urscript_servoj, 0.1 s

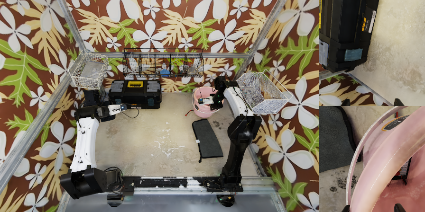R joints 0 121 121 -77 0 -91, 453 -300 172, 20 0 -98, 98 1 19, 40. L joints 11 74 80 -56 15 86, 337 334 277, 64 -12 -76, -76 -21 -61, 44. Camera -116 65 882, 63 0 -78, 0 -100 0
servoj([-0.0019, 2.1129, 2.1080, -1.3501, 0.0007, -1.5870]) # right
rq_move(146) # right
servoj([0.1956, 1.2966, 1.3923, -0.9856, 0.2554, 1.5003]) # left
rq_move(133) # left

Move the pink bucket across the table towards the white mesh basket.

servoj([-0.0017, 2.1085, 2.1165, -1.3752, -0.0004, -1.5865]) # right
rq_move(148) # right
rq_move(132) # left
